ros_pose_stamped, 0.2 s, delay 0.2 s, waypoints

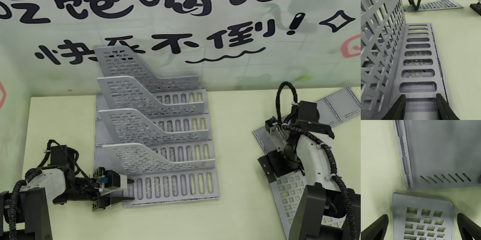R 308 -306 20, -3 1 -100, 32 -95 -2, 93. L 268 99 25, 2 -90 -43, -100 -1 -1, 40. Camera 56 -22 1050, 36 -2 -93, -5 -100 0
right_pose: {position: {x: 0.3081, y: -0.3060, z: 0.0198}, orientation: {x: -0.987, y: -0.162, z: 0.014, w: 0.008}}
right_gripper: {position: 0.0928}
left_pose: {position: {x: 0.2682, y: 0.0987, z: 0.0252}, orientation: {x: 0.601, y: -0.595, z: 0.382, w: 0.372}}
left_gripper: {position: 0.0402}

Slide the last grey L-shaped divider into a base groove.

right_pose: {position: {x: 0.3146, y: -0.3056, z: 0.0147}, orientation: {x: -0.986, y: -0.163, z: 0.011, w: 0.008}}
right_gripper: {position: 0.0940}
left_pose: {position: {x: 0.2635, y: 0.1036, z: 0.0110}, orientation: {x: 0.611, y: -0.612, z: 0.352, w: 0.359}}
left_gripper: {position: 0.0403}
